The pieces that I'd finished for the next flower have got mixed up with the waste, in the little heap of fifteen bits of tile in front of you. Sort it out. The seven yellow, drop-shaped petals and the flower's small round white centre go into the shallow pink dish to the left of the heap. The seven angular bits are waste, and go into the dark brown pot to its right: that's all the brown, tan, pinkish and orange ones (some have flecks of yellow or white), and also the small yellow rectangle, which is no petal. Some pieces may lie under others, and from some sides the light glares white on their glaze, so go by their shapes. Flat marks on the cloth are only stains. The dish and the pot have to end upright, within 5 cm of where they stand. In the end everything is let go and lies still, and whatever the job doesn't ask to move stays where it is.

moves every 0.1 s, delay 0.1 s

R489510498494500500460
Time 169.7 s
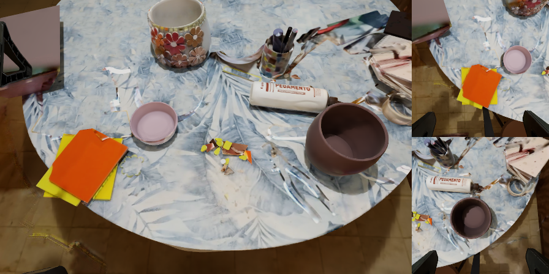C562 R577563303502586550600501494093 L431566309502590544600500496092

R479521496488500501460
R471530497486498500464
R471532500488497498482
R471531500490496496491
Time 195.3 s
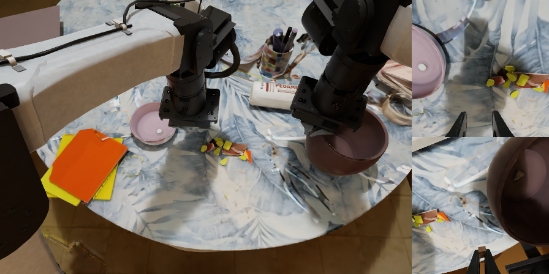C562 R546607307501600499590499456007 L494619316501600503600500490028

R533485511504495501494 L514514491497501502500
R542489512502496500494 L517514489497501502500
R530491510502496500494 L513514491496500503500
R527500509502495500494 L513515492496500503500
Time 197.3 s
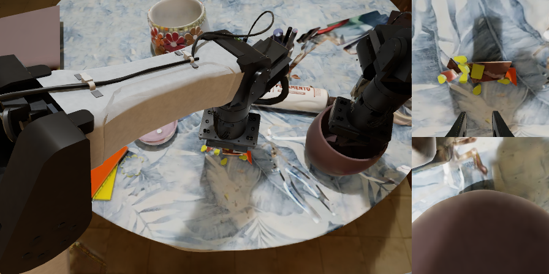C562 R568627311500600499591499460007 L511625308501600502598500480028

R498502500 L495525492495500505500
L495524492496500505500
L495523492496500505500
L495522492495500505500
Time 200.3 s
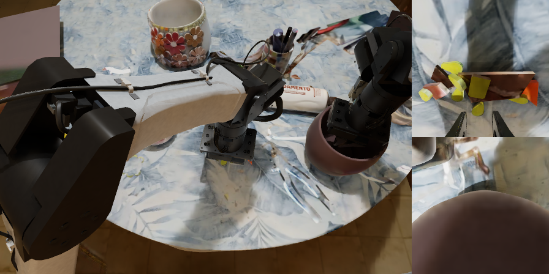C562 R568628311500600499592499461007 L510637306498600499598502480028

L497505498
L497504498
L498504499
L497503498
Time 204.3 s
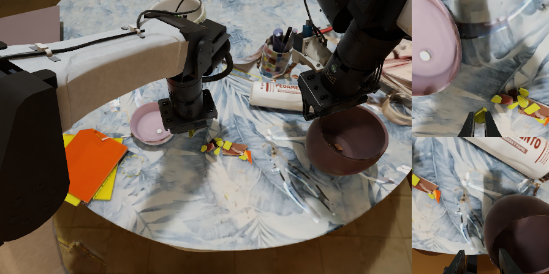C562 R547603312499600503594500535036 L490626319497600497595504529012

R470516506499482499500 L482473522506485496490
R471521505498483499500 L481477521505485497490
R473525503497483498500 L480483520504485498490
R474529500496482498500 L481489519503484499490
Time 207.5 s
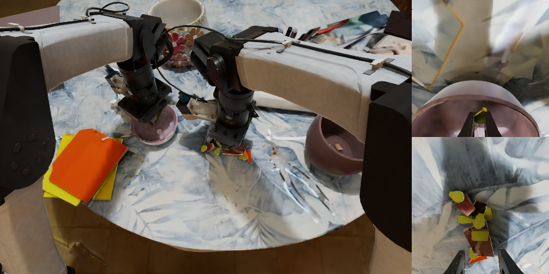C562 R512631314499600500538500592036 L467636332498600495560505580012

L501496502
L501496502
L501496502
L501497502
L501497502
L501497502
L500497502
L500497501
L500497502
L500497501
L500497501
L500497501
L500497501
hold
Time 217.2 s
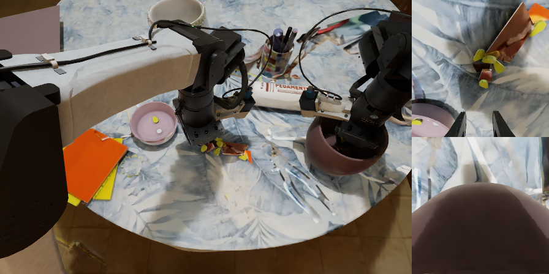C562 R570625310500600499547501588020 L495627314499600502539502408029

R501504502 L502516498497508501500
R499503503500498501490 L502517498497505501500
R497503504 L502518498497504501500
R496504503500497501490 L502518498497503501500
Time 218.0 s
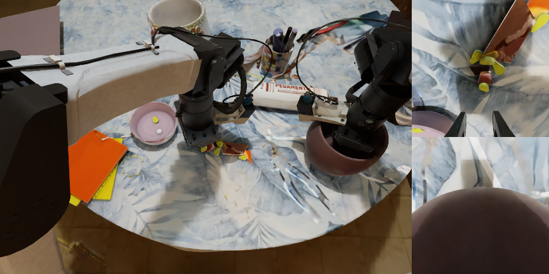C562 R570628310500600498546501589020 L495629314498600502534503406029

R497499503 L503513498497502501500
R497499503 L503511499497502501500
R498499503 L503505500
R498498503 L503500501
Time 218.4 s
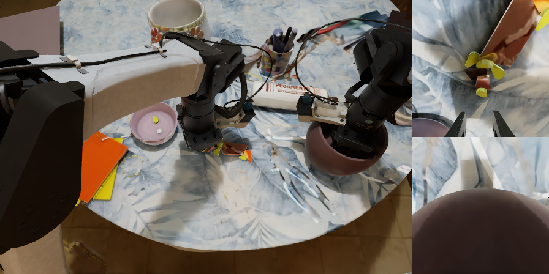C562 R569628309500600498545502589020 L495633313496600499532501405029

R498498503 L503497502
R499498503 L503497502
R499498503 L503497501
R499498503 L503497502
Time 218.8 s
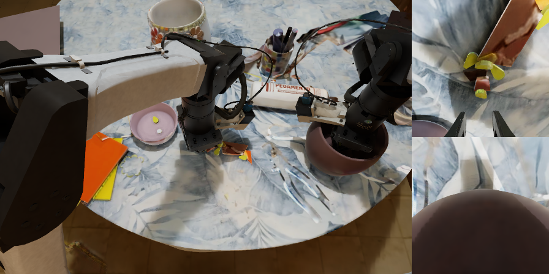C562 R569628309500600498545502589020 L495633313496600499532500405029

R500498503 L502497502
R500498503 L502498501
R500497503
R500498503
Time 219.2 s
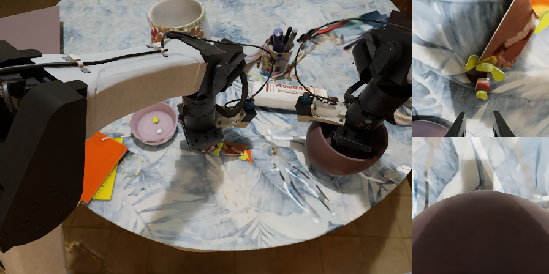C562 R569628310499600498545502590020 L496632313497600499532500405029

hold
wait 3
L500506498
L500511497
L500512496
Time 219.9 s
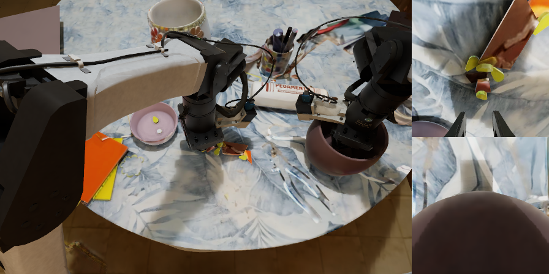C562 R569628310499600499545501590020 L496632314498600500531501405029

L496516493
L494518492
L494520492498499502500
L494519492498499502500
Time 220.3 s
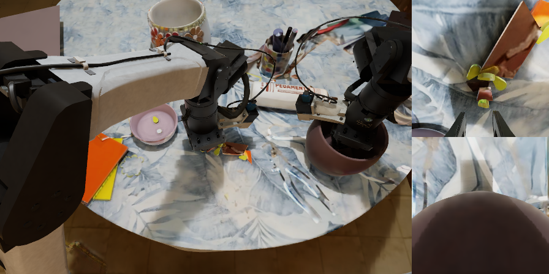C562 R569628310499600499545501590020 L497634314499600502531502405029

L494516492497499502500
R501497501501500499490 L493514493497499502500
R501494502502500499490 L494513493498499502500
R501494502 L494511493498498502500
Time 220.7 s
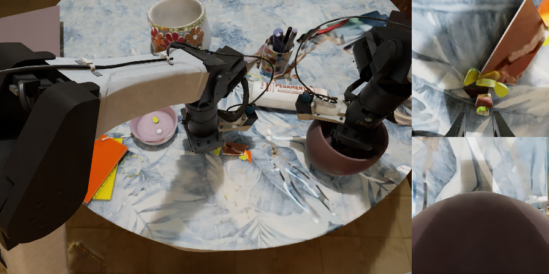C562 R569628311499600499544501590020 L498637314499600502531502405029

R501495501502500499514 L493510493497498502471
R501495501502500499513 L494510493498499502471
R501496500501500499511 L494510493498499502491
R501496500 L493509493498499502491
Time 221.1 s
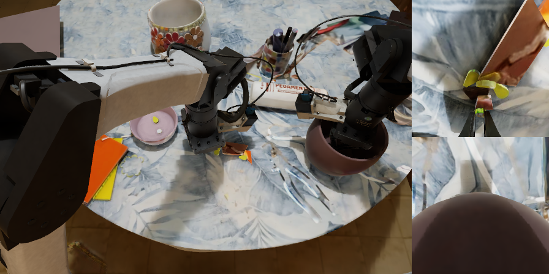C562 R569628311499600500544501590031 L498637314499600502531502405011

R501496500 L493509493497499502491
R502496500 L494509493497499502491
R502496500 L494509493497499502491
R502496500 L494509493497499502491
R502496501 L493509493497499502491
R502497500 L493509493497499502491
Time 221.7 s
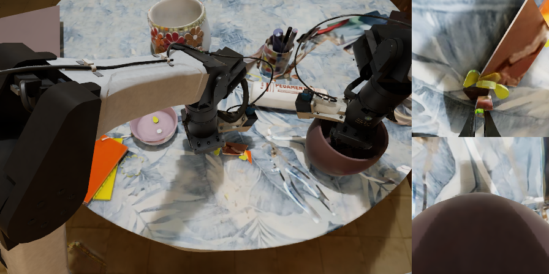C562 R569627311499600500544500590031 L498637314499600502531502405011

R501499500 L494509493497499502491
R501499500 L494509493497499502491
L494509493498499502491
L493509493498499502491
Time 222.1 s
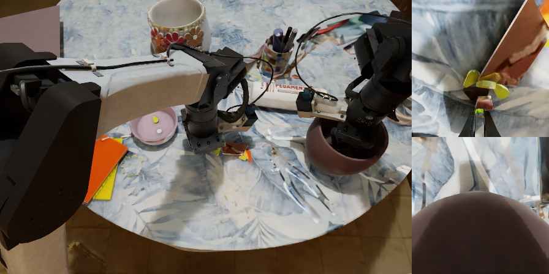C562 R569627311500600501544499590031 L498637314499600502531502405011

L493509493497499502491
L493509493497499502491
L493509493498499502491
L493509493497499502491
L493509493497499502491
L494509493497499502514
L494509493498499502509
L494509493498499502506
L495507495
L496504497
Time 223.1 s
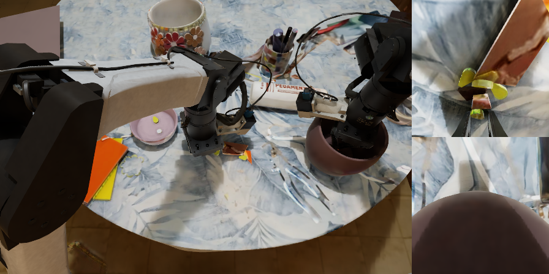C562 R569626311500600501544499590031 L497639313498600501531501405020

L497503498
L498503498
L497503498
L497503498
L497503498
L498503498
L497503498499499501481
L498503498499499501481
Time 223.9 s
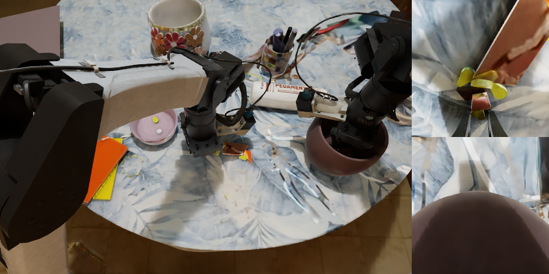C562 R569626311500600501544499590031 L497639313498600501531501405016

L498503498499499501490
L498503498499499501490
L498503498499500501490
L498502498
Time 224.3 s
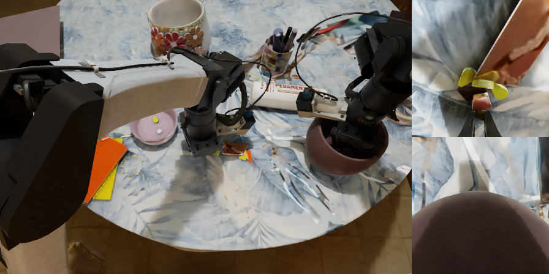C562 R569626311500600501544499590031 L497639313498600501532501405012

L498502498
L498502498
L498502498
L498502498
L498502498
L498502498
L498502498
L498502498
L498502498
R500486502502500500500 L500497500500500500490
R500471503504500500500 L501491503502500499490
R500462506506500500500 L503487505503500498490
R500458504505500500500 L504481506503500497490
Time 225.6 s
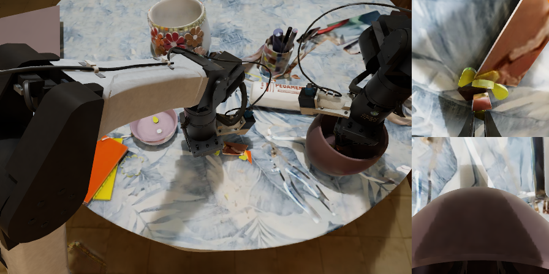C562 R569621312500600503544498590031 L497639313498600501532501405012

R500460501 L504474507504500497490
R500464500 L505469508505500496490
R499467500498500501500 L498456516506499495490
R499470497494500501500 L490443523508498494490
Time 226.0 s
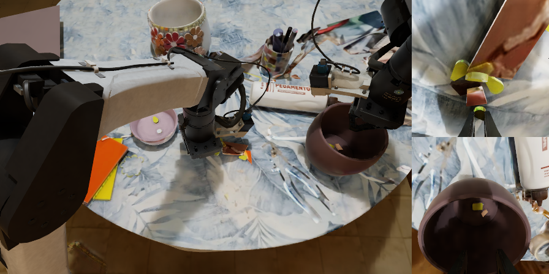C562 R569606311500600504544496590031 L495638311496600497532499405011

R499483500496500501500 L483439531510499493490
R499500504497500501500 L476443536511500493490
R499510501495500501500 L471451533510502494490
R499511501495500501500 L468461531509503496490
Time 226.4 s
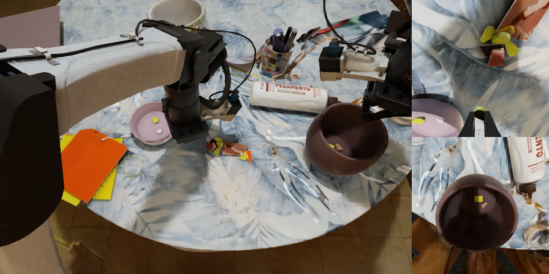C562 R569598311500600504544496590031 L487628315497600498536499407011

R499510501496500501500 L467465531509504496490
R499509501496500501500 L465467532509504496490
R499508501497500501500 L477469526509504496490
R499505500 L479479524509505497490
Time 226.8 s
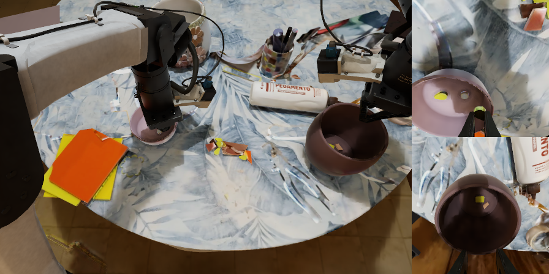C562 R569599311500600501544499590031 L475626321497600497537498407011

R499502500 L478488523507505497490
L473495522505504498490
L474499520504503499490
L485507513503503499490
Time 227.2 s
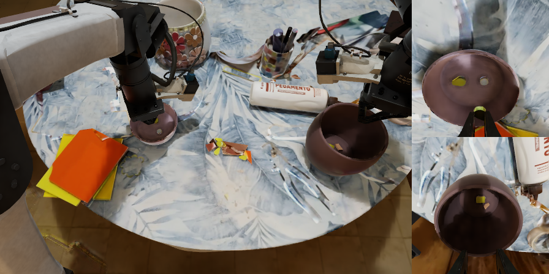C562 R569600311500600500544500590031 L467626326498600499536499407011

L493511508502504500490
L496511504501503500490
L497508504
L497505506
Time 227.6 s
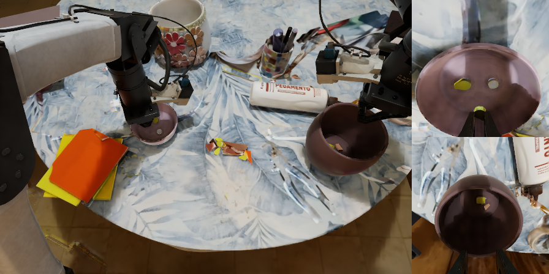C562 R569600311499600500544500590031 L465632326498600498535499406011

L497503506
L497500507
L499499506502502499490
L502498506502503499490
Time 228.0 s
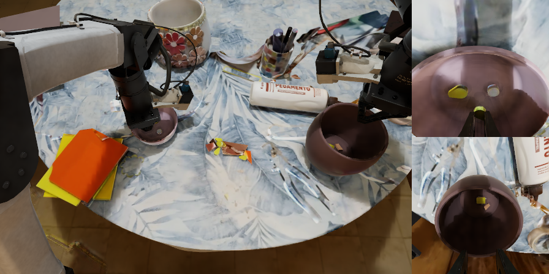C562 R569600311499600500544500590031 L465635326498600497534498406011

L504498506503503499490
L504497506503503499490
L503495506503503499490
L502494507503502499490
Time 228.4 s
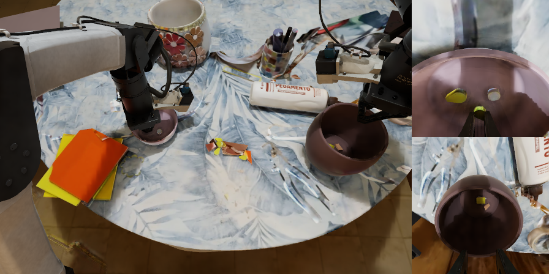C562 R569600311499600500544500590031 L464636326497600497534498406011

L502493507503502499490
L502493507503502499490
L502493507503502499490
L502493507503502499490
L502493507503502499490
L502494507503501499490
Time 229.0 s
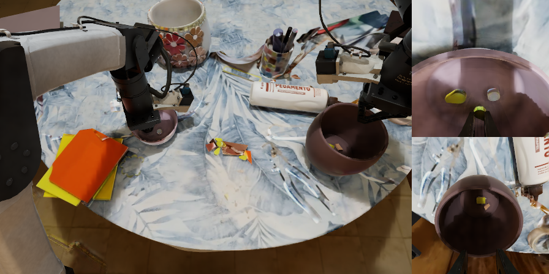C562 R569600311499600500544500590031 L464636325497600497533498406011

L502494506503501499490
L501494505
L501495504
L501495503
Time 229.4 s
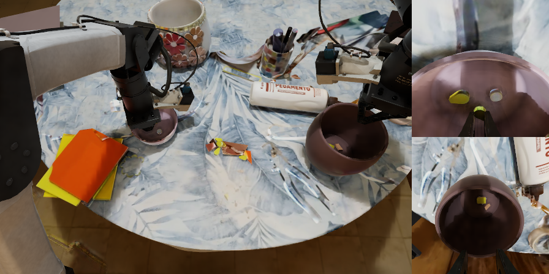C562 R569600311499600500544500590031 L465636327498600498532499405011

L500496502
L500497500
L500498500
L500497500
L500497500
L500498500
L500498500
hold
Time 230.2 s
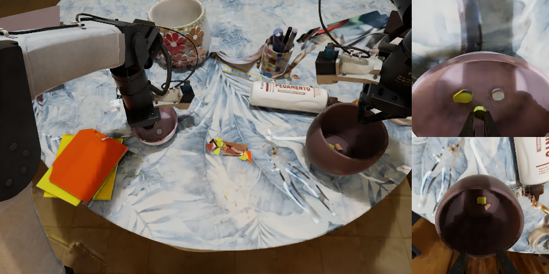C562 R569600311499600500544500590031 L465635327498600499531500405011

hold
hold
hold
hold
R486503500500500499515 L500497501501499500490
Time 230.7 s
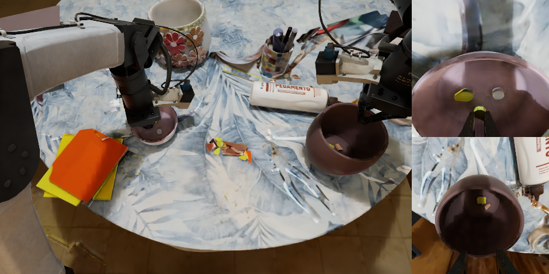C562 R569600311499600500544500590031 L465635327498600499531500405011

R473506501500500499515 L501494502
R462508501500496499496 L501494502502499500514
R459509503501493499490 L500496502501499500513
R460510503500492499495 L500497501500499500510
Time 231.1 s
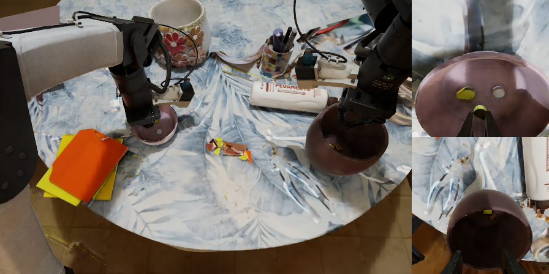C562 R560602311499600499540501592039 L465634328499600501532501405018

R460511503500491499500 L500490503501499500500
R461513503501490499500 L501481505503499499500
R461513503501489500500 L502474507505499499500
R461511504502489500500 L497471506504495499500
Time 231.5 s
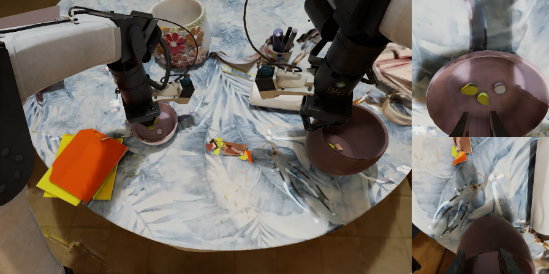C562 R546606312500600499528501596036 L465631329499600503532503405023

R460510507503489500500 L492472505502490499500
R458508509504489501500 L489474504500486500500
R472503509503493501500 L491483504500488500500
R471502510504493501500 L488484505501487500500
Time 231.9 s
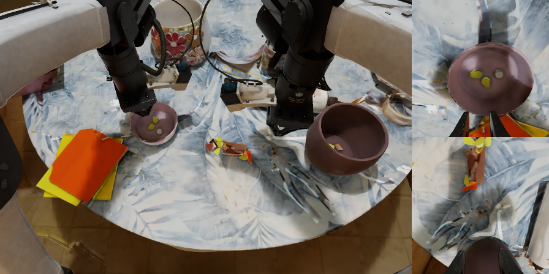C562 R533612312500600498514502599036 L465621330500600505537505407023

R465502512505492501500 L486482503500486500500
R456504511505489502500 L482478504500484500500
R455507510504488502500 L482484505499485500500
R456507511504488502500 L483493504497485501500
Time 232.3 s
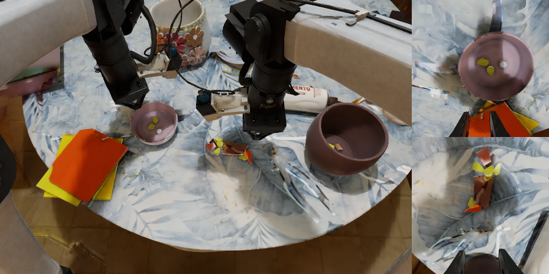C562 R523616312500600498504502600036 L461616331500600504547504412023

R455506511505488502500 L484502501495486501500
R454507511505487502500 L489506501495489501500
R457507510504487502500 L492509501495493501500
R462507511504488502500 L496511501496495501500
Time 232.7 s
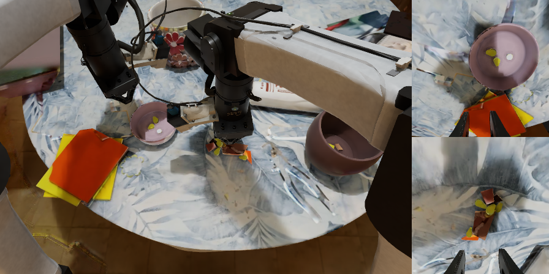C562 R510622313501600498492502600036 L457612331499600504556503417023

R468504510504490502500 L496512501496496501500
R477505509504490502500 L496513500495497501500
R485505507504490502500 L496513499495497501500
R490505506503490502500 L497511500496498501500
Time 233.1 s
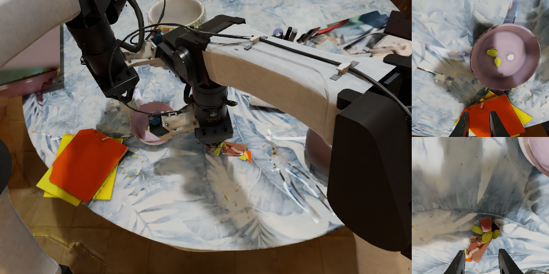C562 R502627314501600498482502598036 L457613331499600502558503418023

R493506503502491501500 L498506500
R495509500500491499500 L499502500
R496511498500492499500
R496510498500492499500
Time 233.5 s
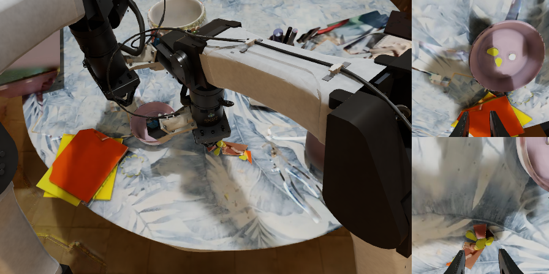C562 R500629315500600499476501597036 L457615331498600500559501419023

R497509499500494499500
R497508500500496499500
R497507500501497500500
R497504500501497500500
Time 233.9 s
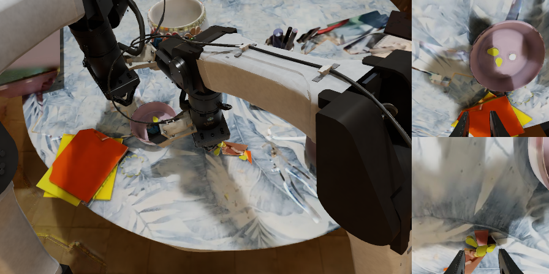C562 R500631314500600498473502596036 L457615331498600500559501419023

R498502500501497500500
R497500500
R497500500
R497500500
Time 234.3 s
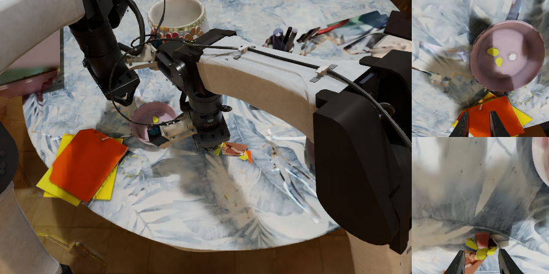C562 R500632314500600498472502596036 L457615331498600500559501419023

R498500500
hold
hold
hold
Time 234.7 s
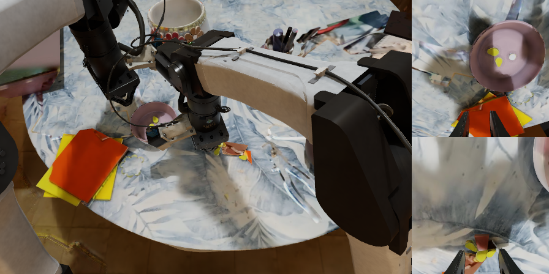C562 R499632314500600499470501596036 L457615331498600500559501419023

R500506501
R500511501
R501511500
R501512499
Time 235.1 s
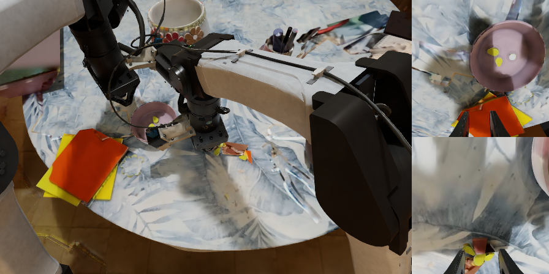C562 R499634314499600500470500595036 L457615331498600500559501419023

R501511499
R501512499
R502511499
R502512500
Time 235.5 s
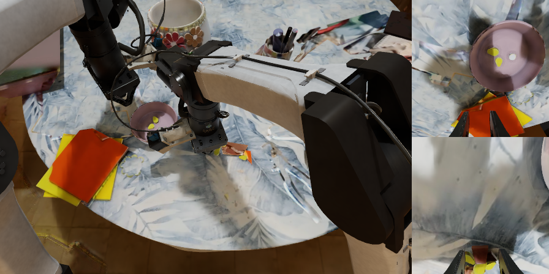C562 R499637314499600500470500595036 L457615331498600500559501419023

R502510500
R502508500
R502506500
R502504500500501499464
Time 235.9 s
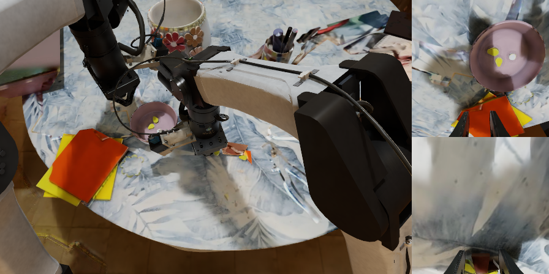C562 R499639314500600500470500595036 L457615331498600500559501419023

R502504500499501499464
R502503500499501499484
R502503500500500499484
R502503500500500499484
R502503500
R501503500
R501503500
R501503500
R501503499
R501502499
R501502499
R501502499
R501502499
R501502499
R498494502501500501490 L500500500500500500513
